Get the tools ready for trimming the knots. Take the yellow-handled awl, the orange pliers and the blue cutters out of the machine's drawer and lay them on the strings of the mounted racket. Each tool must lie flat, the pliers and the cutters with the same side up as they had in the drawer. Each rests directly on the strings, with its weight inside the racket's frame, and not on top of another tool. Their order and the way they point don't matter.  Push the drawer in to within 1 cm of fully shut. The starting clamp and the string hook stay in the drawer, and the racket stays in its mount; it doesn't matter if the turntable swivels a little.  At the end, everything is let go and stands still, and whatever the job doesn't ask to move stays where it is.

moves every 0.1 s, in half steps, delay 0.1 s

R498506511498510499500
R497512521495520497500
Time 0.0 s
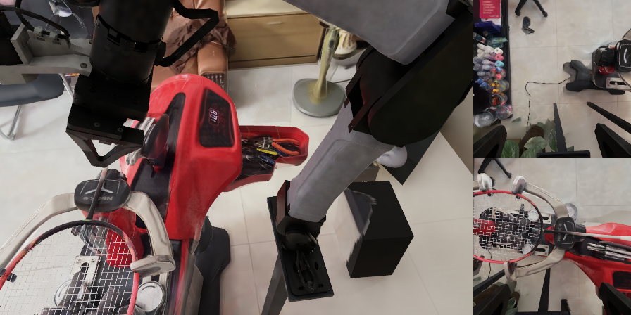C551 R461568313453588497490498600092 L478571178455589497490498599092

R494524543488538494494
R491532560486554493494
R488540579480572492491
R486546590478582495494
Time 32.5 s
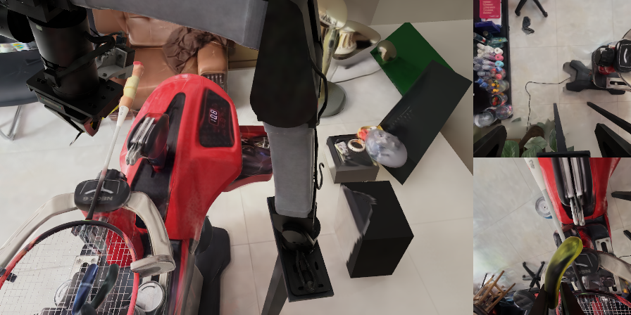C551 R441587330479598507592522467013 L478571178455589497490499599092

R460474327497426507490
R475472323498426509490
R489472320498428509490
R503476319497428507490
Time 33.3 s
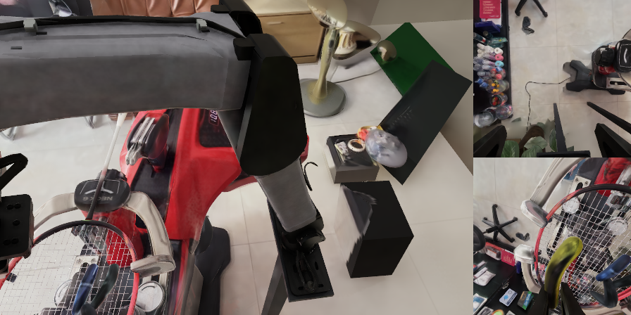C551 R434587274474596493589526536013 L478571178455589497490499599092

R517528408500462490490
R507538449501476487490
R503538470501486485490
R505514485498490492490
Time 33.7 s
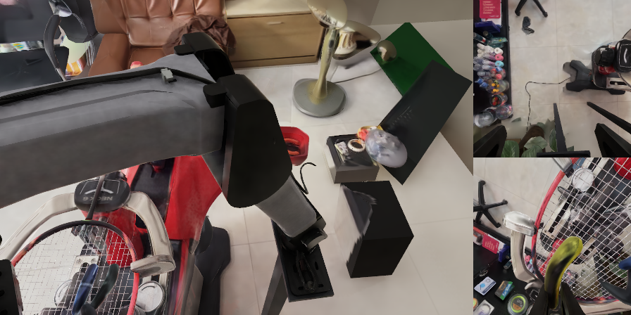C551 R435596260482598493584519551013 L478571178455589497490499599092

R507494486495490497490
R509480488494490499490
R509478488492492500490
R509478488492492500490
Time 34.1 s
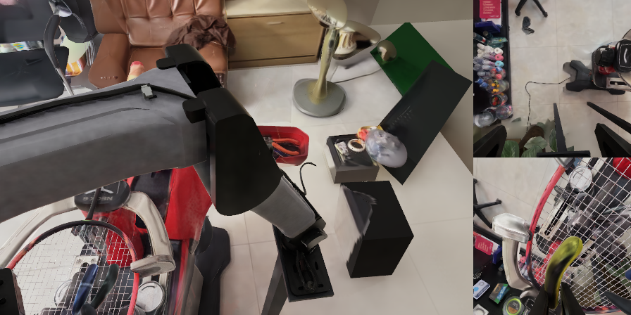C551 R435598260484599494584517552013 L478571178455589497490499599092

R509478488494492499490
R510480489494492499490
R509486494496494499490
R509496496
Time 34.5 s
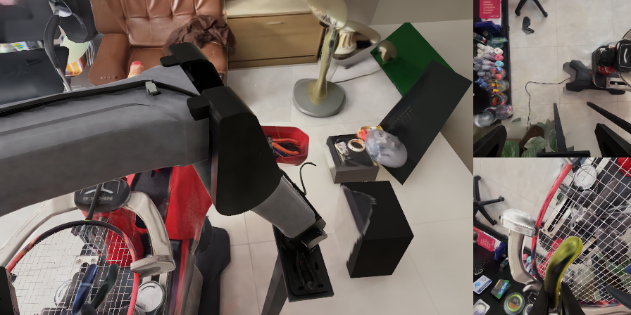C551 R435596259484598491582519554013 L478571178455589497490499599092

R508496498
R504496499
R502496500
R500496500
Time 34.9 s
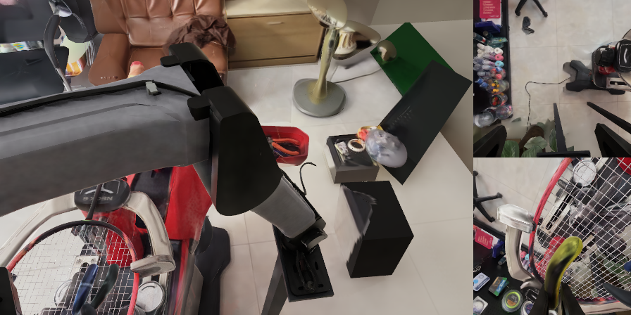C551 R435596259485598491582518555013 L478571178455589497490499599092

R500496500
R500496500
R500496502
R500496502
R500496502
R500496502
R500496502
hold
R498514500503502497490
R496532499504502493490
R495544497506502490490
R493558497507502486490
R493566496509502484490
R493574496510502481490
R493562497509502486490
R496544499506502490490
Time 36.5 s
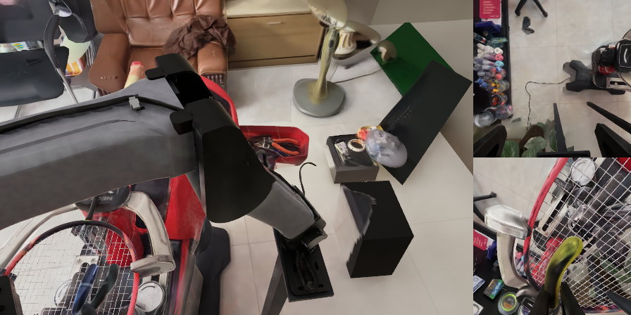C551 R435600258489599493582513555013 L478571178455589497490499599092

R498532499504502493490
R498530499504502493490
R498530499504502493490
R498530499504502493490
R498528499504502493490
R498522500
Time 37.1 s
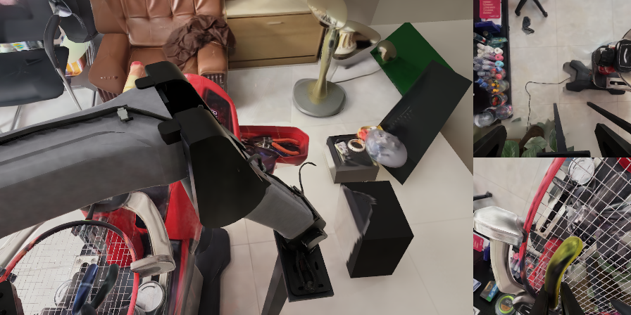C551 R435604258492600494583510555013 L478571178455589497490499599092

R498510500
hold
hold
R499496502
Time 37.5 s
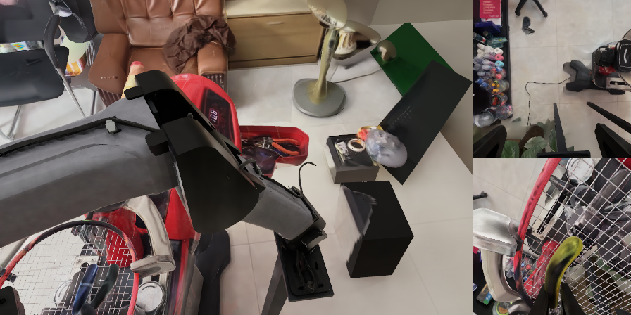C551 R435606258493600495583508555013 L478571178455589497490499599092

R499496502
R499496502
hold
hold
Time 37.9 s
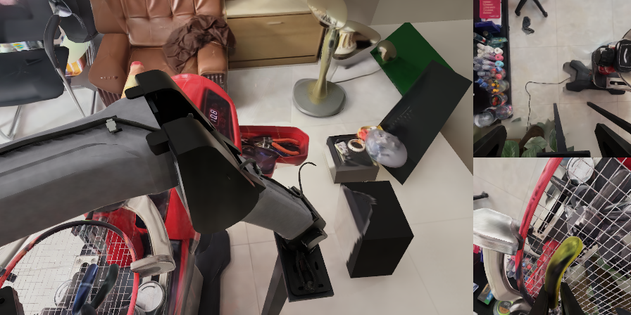C551 R434605258493600495583509555013 L478571178455589497490499599092

hold
hold
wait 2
R498500500500500500515
R498500500500500500515
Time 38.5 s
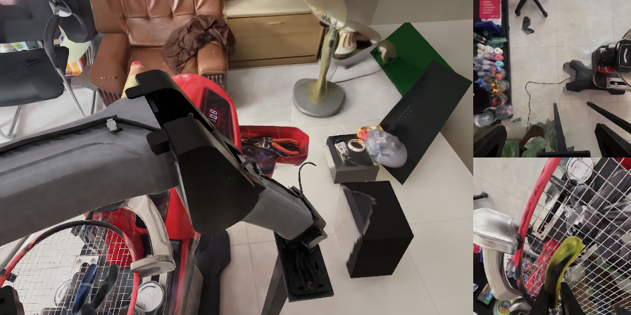C551 R435605258493600495583508555014 L478571178455589497490499599092

R500502500500500500513
hold
hold
hold
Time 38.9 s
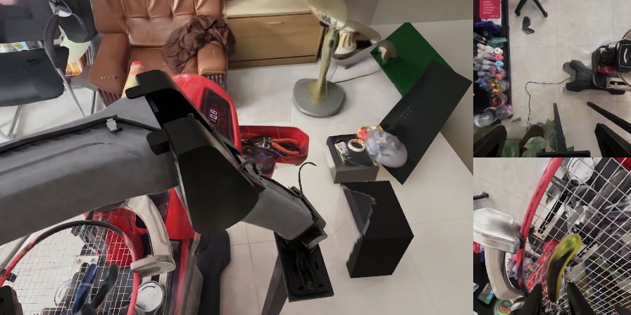C551 R434605258493600495583509555027 L478571178455589497490499599092

R505468505496500509500
R510432506491500516500
R514402509487500526500
R517376512483500533500
R514368544483510533500
R507376572485520532500
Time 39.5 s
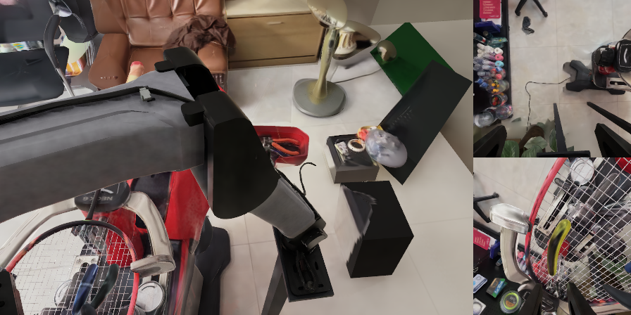C551 R437592259482598489582521554027 L478571178455589497490499599092

R495410618489538521500
R487440657493552514500
R490466677495562505500
R498482677497564503500
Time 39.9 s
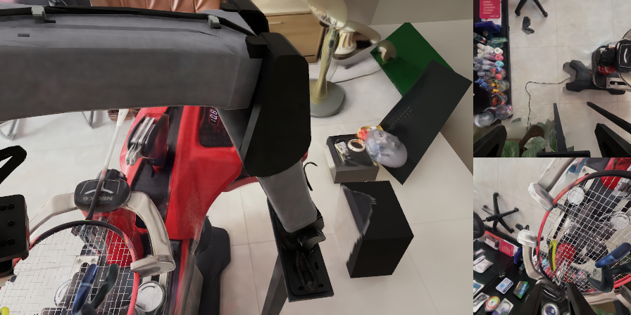C551 R434582281473596491590528532027 L478571178455589497490499599092

R513486671496564501500
R523486669497564503500
R537486668497566503500
R547488666496566501500
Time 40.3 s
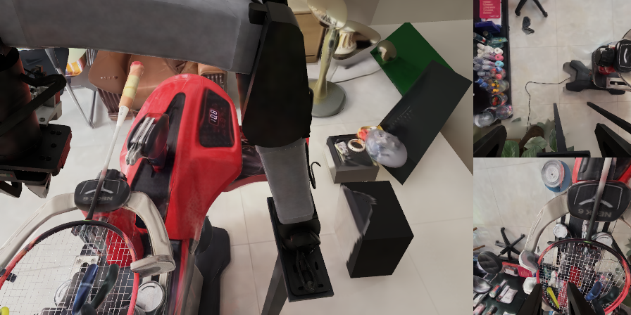C551 R435584306475597498597525502027 L478571178455589497490499599092

R560492659498566500500
R571494654498568500500
R585498642498568499500
R592496639498568499500
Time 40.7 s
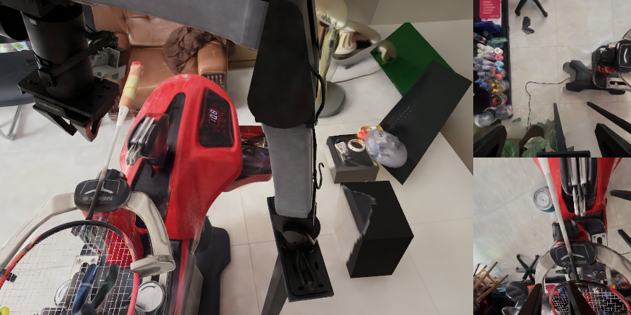C551 R445586336480598504590520462027 L478571178455589497490499599092

R599506633498568499500
R604518630498568499500
R604536628498566499500
R594546630500562500500
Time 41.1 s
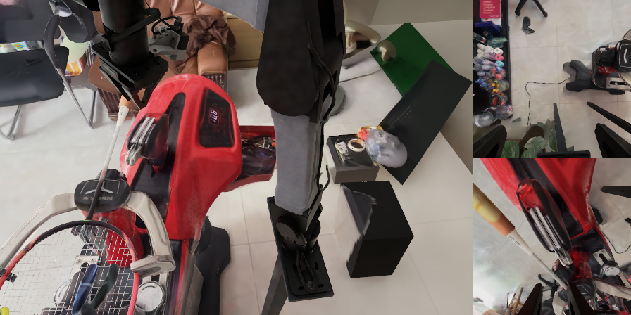C551 R459590355487599506574513434027 L478571178455589497490499599092

R588552629505558503500
R584556630508556506500
R591566625507554504500
R597570623507554504500
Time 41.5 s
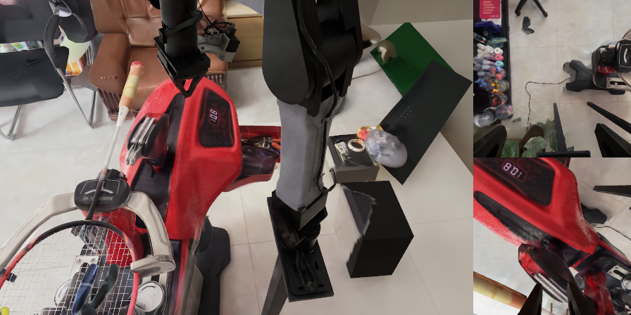C551 R479601377493600506544509411027 L478571178455589497490499599092

R603576616507552503500
R610576612507552503500
R616578602506550501500
R621582595506550501500
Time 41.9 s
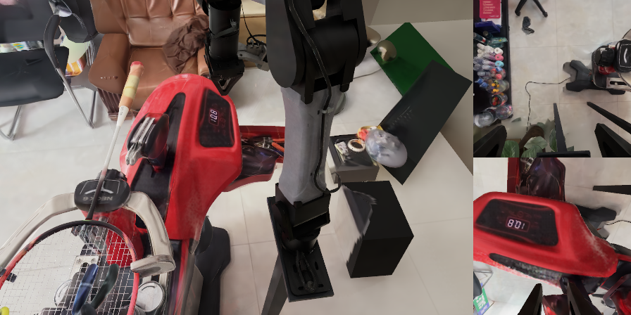C551 R498614392496600505516506402027 L478571178455589497490499599092

R617596586504548499500
R611610581502546500500
R600624577502542500500
R591634573501538498500
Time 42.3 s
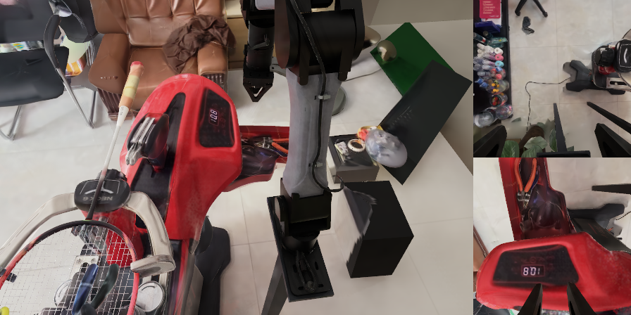C551 R515628402498600501493501400027 L478571178455589497490499599092

R588638570501538498500
R588638570501536498500
R593636571501538498500
R596628578506538499500
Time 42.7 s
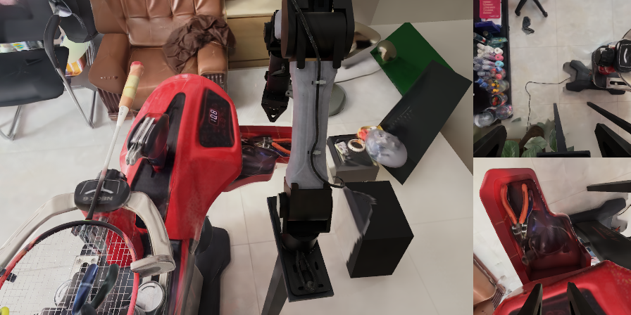C551 R530656409498600492472492404027 L478571178455589497490499599092

R587630574508534498500
R577634566505532497500
R542624556505522497500
R514614550507514496500
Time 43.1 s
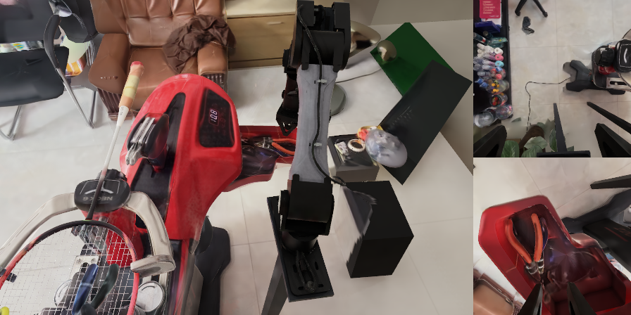C551 R542679417497599490457490411027 L478571178455589497490499599092

R497582540510508498500
R493560539512506497500
R493532532512502497500
R493512530512502497500
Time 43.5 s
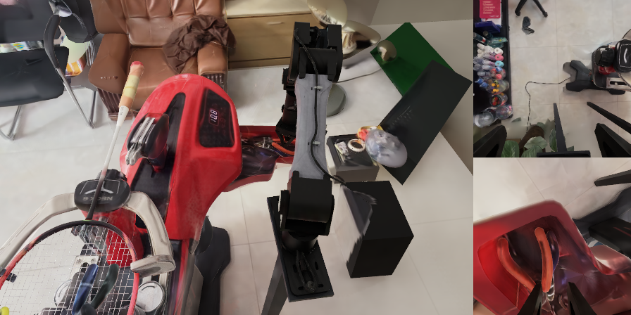C551 R542690419497599490453490412027 L478571178455589497490499599092

R495504522508500498500
R498502519508500498500
R498502517506500499500
R497502515
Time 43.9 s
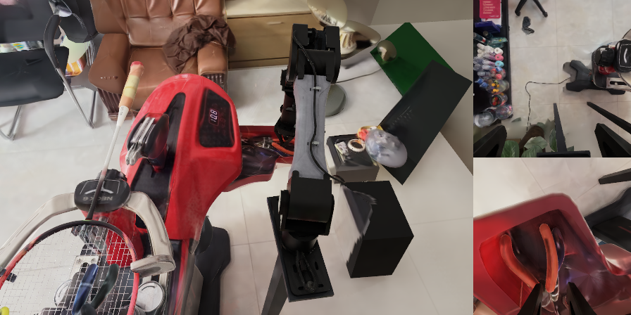C551 R542691421497600492453492412027 L478571178455589497490499599092

R496502511
R497502507
hold
hold
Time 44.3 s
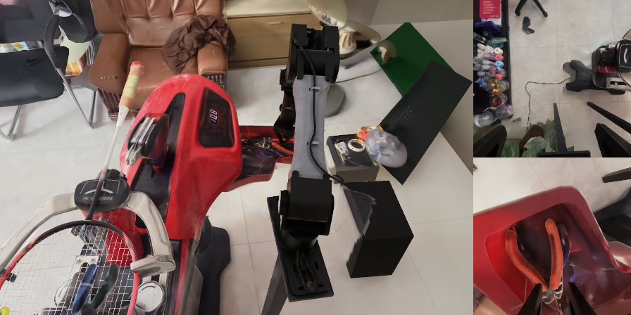C551 R541691422498600494453494412027 L478571178455589497490499599092

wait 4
R500508500
R500516500501498498500
R498524500
R498528499
